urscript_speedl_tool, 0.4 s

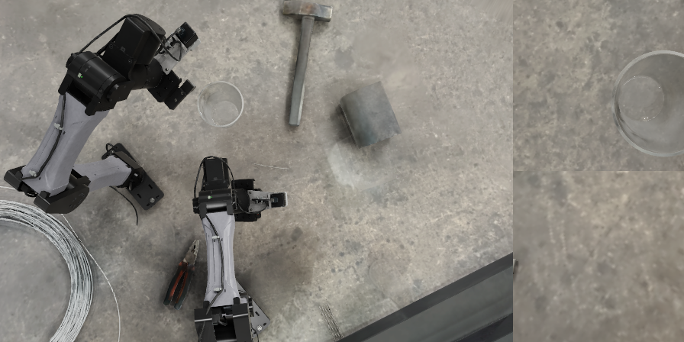R 18 1023 -21, 61 79 5, 6 2 -100, 6. L -170 822 250, 34 89 30, 65 0 -76, 92. Camera 1134, 0 100 5, 100 0 0

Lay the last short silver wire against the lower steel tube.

speedl(in_tool([-0.028, -0.083, -0.017, 0.15, 0.05, -0.21]), a=5) # right
rq_move(240) # right
speedl(in_tool([0.000, 0.000, 0.000, 0.00, 0.00, 0.00]), a=5) # left
rq_move(0) # left
